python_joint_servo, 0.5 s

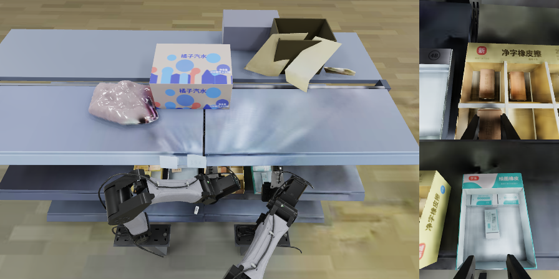R joints -37 23 19 -47 -24 -28, 179 -270 91, 70 0 -71, 0 -100 0, 34. L joints -70 92 51 -28 -38 -64, 215 -39 81, 68 -5 -73, -1 -100 6, 21. Camera -169 -17 971, 54 -1 -84, 0 -100 1
right.servo_j([-0.637, 0.394, 0.328, -0.825, -0.421, -0.482])
right.gripper.move(0.034)
left.servo_j([-1.221, 1.599, 0.893, -0.492, -0.661, -1.113])
left.gripper.move(0.021)

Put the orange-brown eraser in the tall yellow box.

left.servo_j([-1.215, 1.646, 0.851, -0.460, -0.653, -1.109])
left.gripper.move(0.000)
